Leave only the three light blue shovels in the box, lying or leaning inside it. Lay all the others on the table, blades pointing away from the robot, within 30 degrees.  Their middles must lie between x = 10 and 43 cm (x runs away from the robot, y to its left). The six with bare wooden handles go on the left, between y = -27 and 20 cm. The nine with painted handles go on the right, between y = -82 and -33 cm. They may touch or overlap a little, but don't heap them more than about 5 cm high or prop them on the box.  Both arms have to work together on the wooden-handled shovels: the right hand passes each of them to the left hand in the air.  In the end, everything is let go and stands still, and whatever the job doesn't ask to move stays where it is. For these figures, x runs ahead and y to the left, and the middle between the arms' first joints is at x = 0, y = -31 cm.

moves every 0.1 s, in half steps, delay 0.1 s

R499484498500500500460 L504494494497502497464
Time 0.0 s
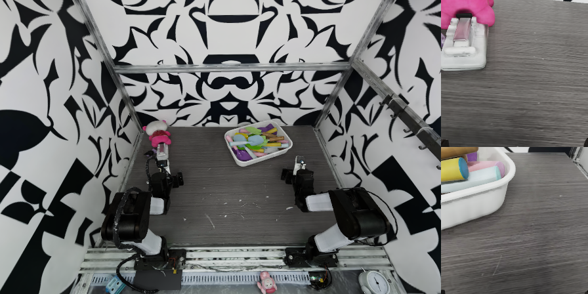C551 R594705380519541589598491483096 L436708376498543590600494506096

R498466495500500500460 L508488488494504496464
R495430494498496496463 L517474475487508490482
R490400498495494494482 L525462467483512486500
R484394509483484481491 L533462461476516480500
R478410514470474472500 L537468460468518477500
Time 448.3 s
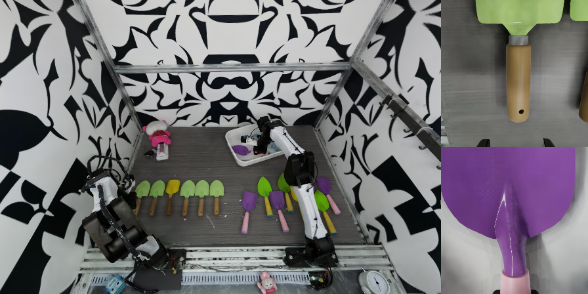C551 R549718413480597513525492597021 L399703328499600505600500501038

R497378499518500505490 L508444483
R497380499518500505490 L513482479494502496500
R497394497516500506490 L509490485
R498410495513500505490 L501490493
R498420495513500505490 L498490496
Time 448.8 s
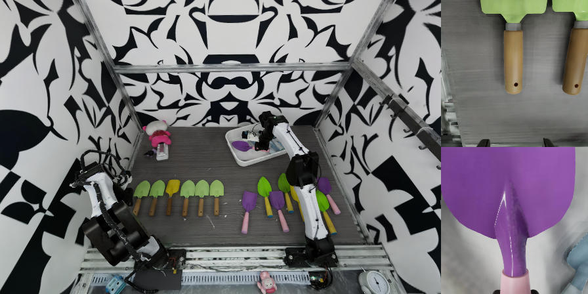C551 R549707413479596516525489596021 L400695326501600503600499501038

R498424496513500505490 L495490498
R497428497511500506490 L496490500
R497430497511500504490 L496490500
R498432495511500504490 L496490500
R496434500513500505490 L496490500
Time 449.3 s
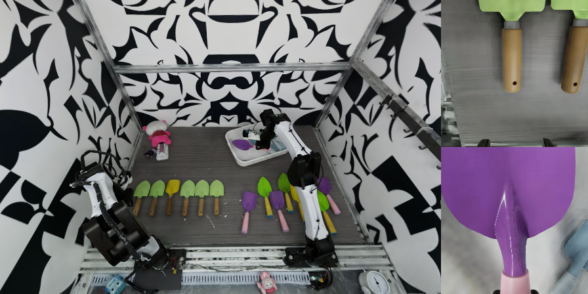C551 R549703411479596517525489596021 L400695326502600502600498501038

R496440502513500505490 L496490500
R496442502511500506490 L496490500
R496446502511500504490 L494490501
R496448502511500504490 L494490501
R495448504511500506490 L494492501
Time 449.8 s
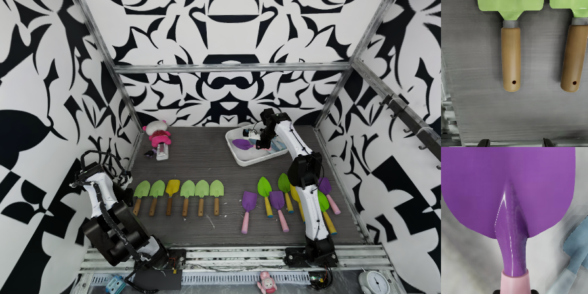C551 R549702410479596517525489596021 L400695326501600503600499500038

R494448507513500505490 L496496500
R494448507513500505490 L496496500
R496448506513500505490 L496496500
R495448504511500504490 L496496500
R495448504511500504490 L496496500
R496448506511500506490 L496496500
R496454506511500504490 L496496502
R495456504511500504490 L498496501
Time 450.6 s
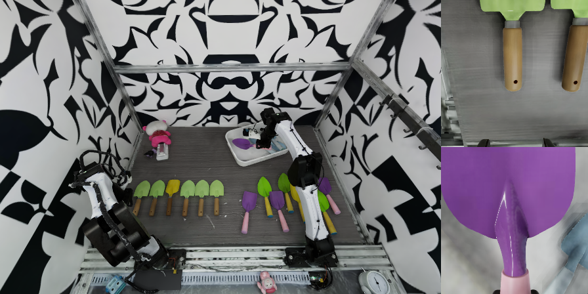C551 R549701411478596517525488596021 L400694326501600503600499500038

R495456504511500504490
R496456506511500504490
R496456506511500504490
R496456506511500504490
R496456506511500504490
R496456506511500504490
R496456506511500504490
R496456506511500504490
R494456507511500506490
R494458507511500504490
R496460506511500504490
R497466503509500505490
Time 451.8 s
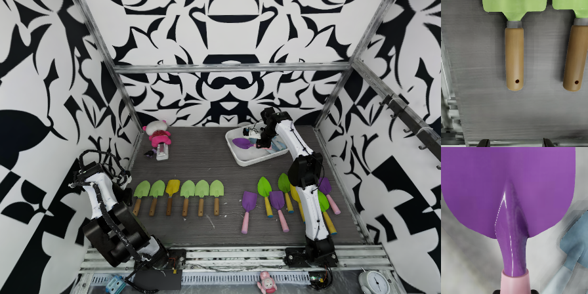C551 R549699411478596518525488596021 L400694326500600503600500500038

R497468503508500503490
R496472502506500504490
R496476502506500504490
R496478502506500504490
R496478502506500504490
R505474496505504502490
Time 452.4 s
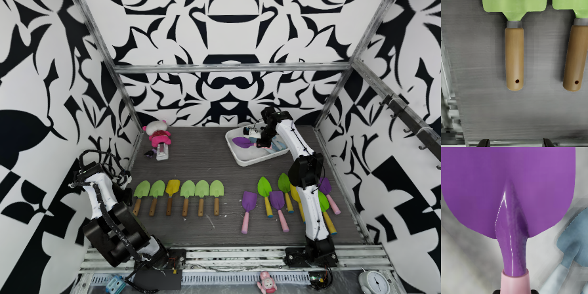C551 R549698410478596519525487596021 L400694326500600503600500500038

R513472490503510503490
R543464468501530502490
R569456454499548503490
R586450446500566500490
R596448459504576500490
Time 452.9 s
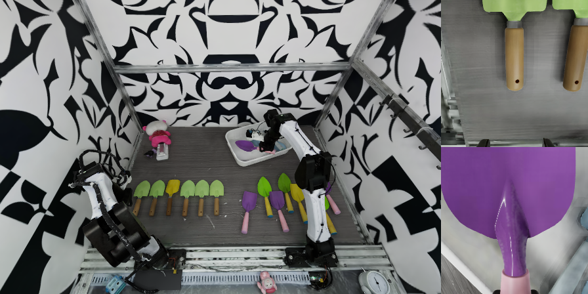C551 R554696401481597515537493593021 L400694326500600503600500500038

R593460463504582500490
R587478459502584499490
R584488458502586499490
R584492458504588498490
R586492457506588499490
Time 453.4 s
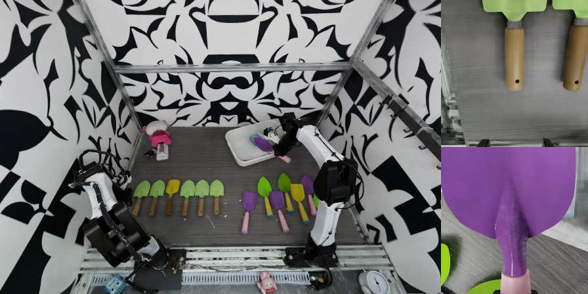C551 R571691389491598519576494565021 L400694326500600503600500500038

R589492458508588499490
R590504456510588498490
R590514456512588497490
R582548459514588498490
R576572468518586496490
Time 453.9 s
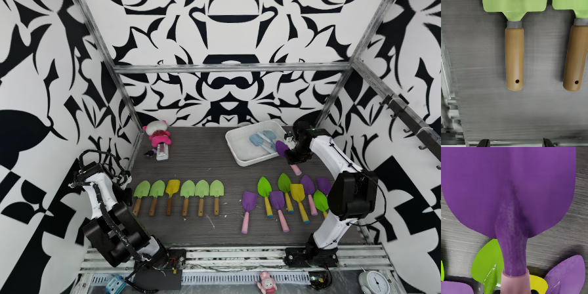C551 R588694375503598519599494512021 L400694326500600503600500500038

R558590487518568496490
R542594505518548496490
R528576525520528496490
R524568529520518496490
R519558529515510495490
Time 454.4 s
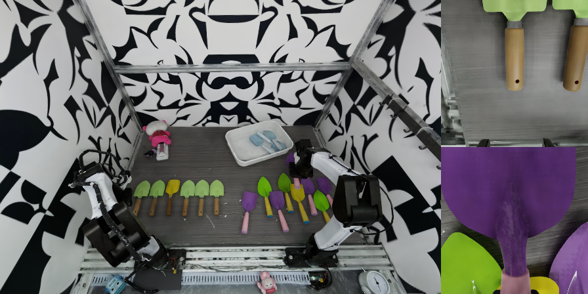C551 R594711370509597521599494484021 L400694326500600503600500500038

R519558522511508495490
R519550518508506494490
R517544514506504495490
R517532510504504494490
R517522508504504494490
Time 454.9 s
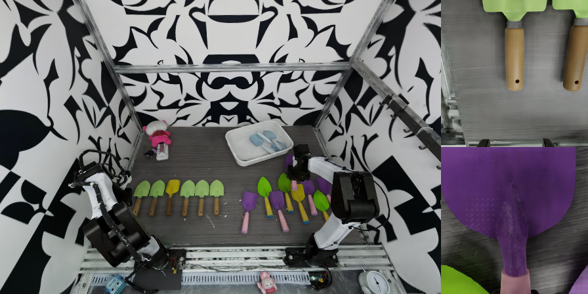C551 R594718371509597524598495483021 L400694326500600503600500500038

R518518505502504495490
R516516502501504493490
R517518499499504494490
R517518499499504494490
R515518500499504494490
R515518500499504494490
R515518500499504494490
R515518500500504496490
R515518500500504496490
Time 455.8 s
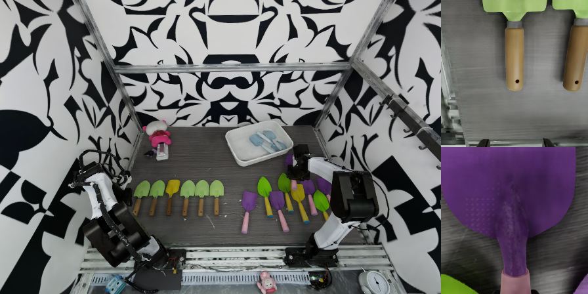C551 R594718372510596525598494482021 L400694326500600503600500500038

R514516498
R512512497
R510512498
R510512498
R510512498
R510512498
R510512498
R510512498
R510512498
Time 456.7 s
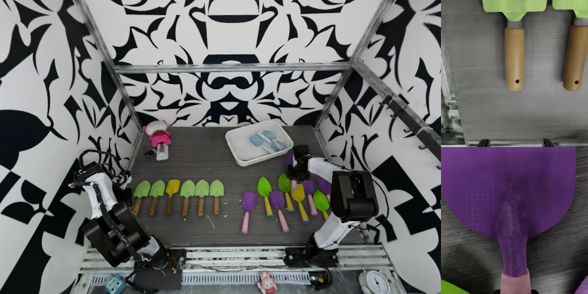C551 R595719373511596525598494481021 L400694326500600503600500500038

R509512496
R507508497
R504504498
R504504498
R504504498
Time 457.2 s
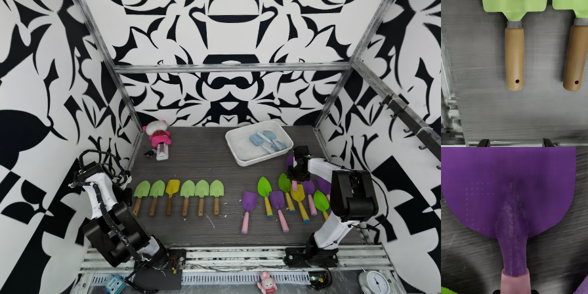C551 R596720372512596525598493481021 L400694326500600503600500500038

R502500499499500498522
R502496499499500498522
R499482494499500498518
R498466490
R492424482
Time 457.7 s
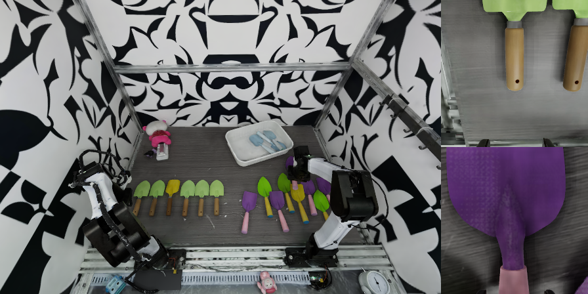C551 R596720372512596525598493480041 L400694326500600503600500500038

R488380477
R487354480
R485354476
R488398468
R490436463489498500500
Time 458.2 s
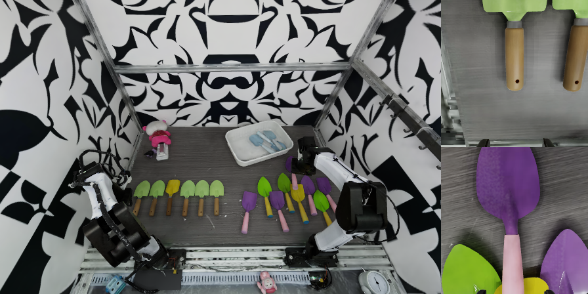C551 R595698371513595529598493479041 L400694326500600503600500500038

R492466468489498500500
R494476476493498499500
R493478485
R492476492
R494476496
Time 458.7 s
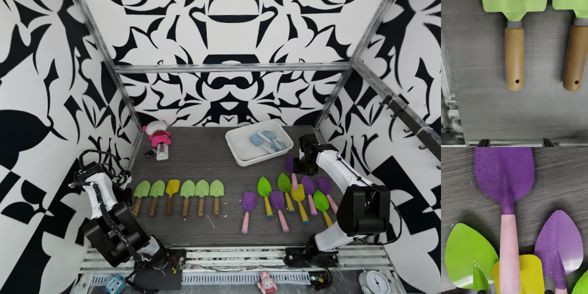C551 R595697367513596523598492480041 L400694326500600503600500500038

R495474498
R495474498
R493474499
R493474499
R493474499
R496474500
R496474500
R496474500
R496474500
R496474500
R496476500
R495482498
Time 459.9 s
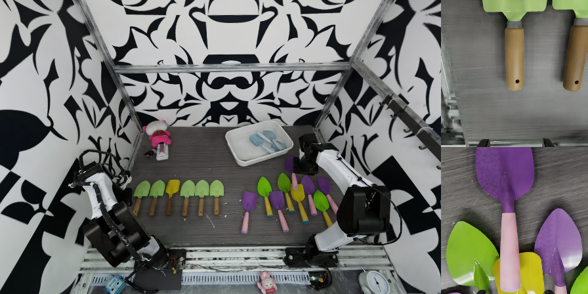C551 R594695367513596524598492480041 L400694326500600503600500500038

R497492497
hold
hold
hold
hold
